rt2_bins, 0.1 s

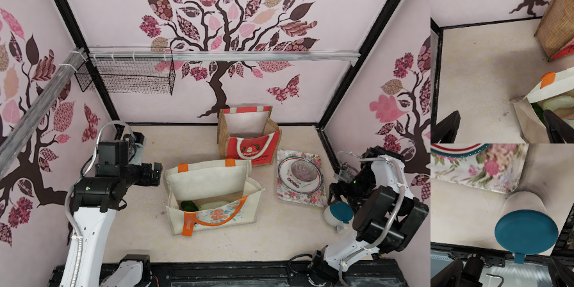R 211 -430 132, -16 16 -97, -4 -99 -16, 96. L 266 277 308, 71 -12 -70, -17 -99 0, 95. Camera -124 68 896, 64 -3 -77, -2 -100 2

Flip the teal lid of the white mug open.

0 131 128 126 126 134 128 1 128 128 128 128 128 128 0
